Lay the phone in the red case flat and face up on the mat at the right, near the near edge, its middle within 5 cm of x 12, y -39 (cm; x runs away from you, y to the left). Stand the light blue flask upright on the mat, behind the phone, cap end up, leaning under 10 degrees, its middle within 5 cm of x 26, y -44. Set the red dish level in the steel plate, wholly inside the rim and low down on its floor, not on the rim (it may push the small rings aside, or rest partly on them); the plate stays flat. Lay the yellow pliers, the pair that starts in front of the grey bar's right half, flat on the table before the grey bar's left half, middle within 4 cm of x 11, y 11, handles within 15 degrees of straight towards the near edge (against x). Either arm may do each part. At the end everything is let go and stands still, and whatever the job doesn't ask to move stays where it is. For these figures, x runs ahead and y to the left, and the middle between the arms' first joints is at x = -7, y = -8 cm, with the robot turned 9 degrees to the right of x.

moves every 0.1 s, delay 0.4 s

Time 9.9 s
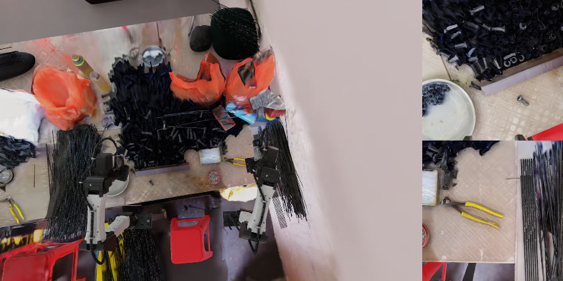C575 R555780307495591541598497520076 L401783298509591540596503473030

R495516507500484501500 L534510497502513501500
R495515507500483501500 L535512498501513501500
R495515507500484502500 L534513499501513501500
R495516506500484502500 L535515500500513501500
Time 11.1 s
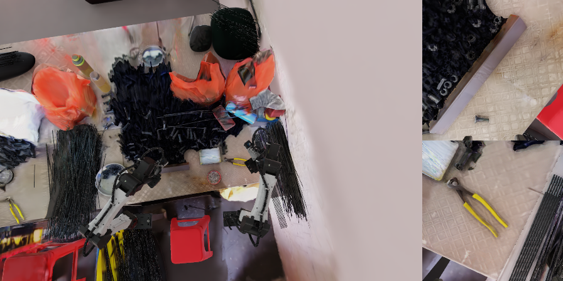C575 R553794312482593532581495559076 L437797291522593528570505428030

R494517502499484503500 L541512499500518500500
R493518502498484503500 L544507499501519499500
R493517501498485503500 L544504499501519498500
R493518501498484503500 L545506498500520498500
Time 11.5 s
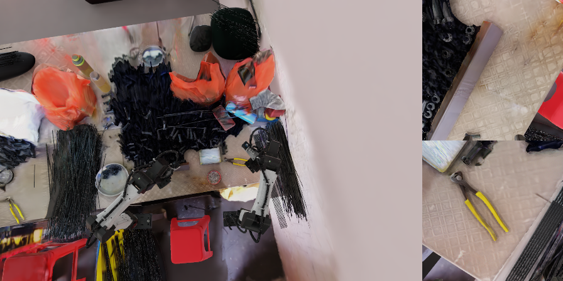C575 R553798313479594528573496569076 L447803289523595523559506419030

R492518501498484503500 L546508497499520498500
R492517500498484503500 L544507496498519498500
R492518500497484504500 L545508495498520498500
R492518500497484504500 L546509494497521498500
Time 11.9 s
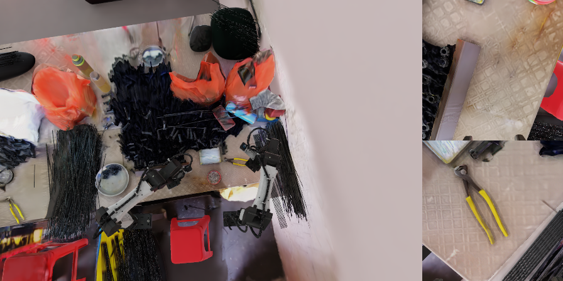C575 R552804314476594523561496579076 L460810287522596517542506409030

R491518499497485504500 L544508494497520498500
R491517499497484504500 L544510493497520498500
R490516499497484504500 L542510491497520499500
R489516498497485504500 L539510491496519499500
